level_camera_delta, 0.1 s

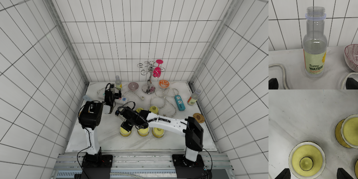R -75 746 313, -46 85 26, 45 -3 89, 62. L -187 773 641, 10 21 97, 100 0 -10, 92. Camera 896, -1 77 64, 100 1 0

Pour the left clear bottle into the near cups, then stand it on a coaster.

R492502485494496495499 L503498508501503500500
